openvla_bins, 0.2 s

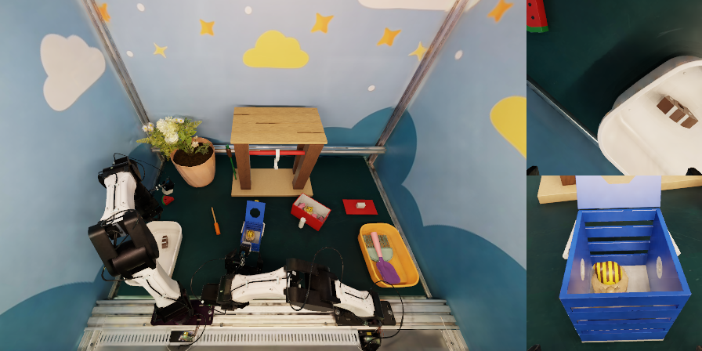R -61 298 820, 14 -44 89, 98 17 -7, 90. L -428 133 821, -7 56 82, 72 60 -35, 84. Camera 884, 2 -64 -77

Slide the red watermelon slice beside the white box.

128 128 128 129 127 128 254 125 125 144 126 134 138 236
